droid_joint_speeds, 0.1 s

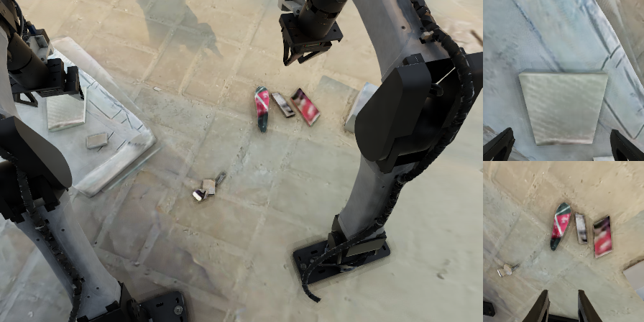R joints -5 110 113 -90 -10 -5, 367 -222 203, 8 17 -98, 2 -99 -17, 29. L joints 5 138 140 -88 0 12, 476 264 122, 7 1 -100, -12 -99 -2, 93. Camera -2 15 697, 36 -13 -92, -31 -95 2

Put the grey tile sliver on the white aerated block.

[0.00, 0.00, 0.00, 0.00, 0.00, 0.00, 0.68, -0.01, 0.03, 0.08, -0.04, -0.01, 0.00, 0.00]
